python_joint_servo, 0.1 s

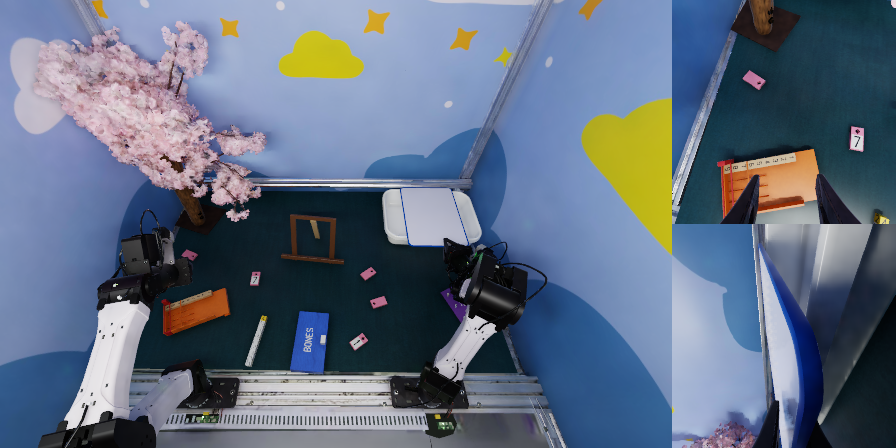R joints -30 114 40 58 -39 79, 442 -443 85, 96 16 -21, -21 -3 -98, 12. L joints 12 55 55 -49 1 1, 263 362 210, 64 13 -75, 19 -98 0, 40. Camera -135 -51 894, 63 -1 -78, 0 -100 1
right.servo_j([-0.522, 1.985, 0.695, 1.010, -0.674, 1.387])
right.gripper.move(0.012)
left.servo_j([0.210, 0.954, 0.952, -0.860, 0.014, 0.011])
left.gripper.move(0.040)

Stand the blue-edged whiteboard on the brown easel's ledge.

right.servo_j([-0.519, 1.844, 0.718, 0.835, -0.668, 1.378])
right.gripper.move(0.000)
left.gripper.move(0.041)
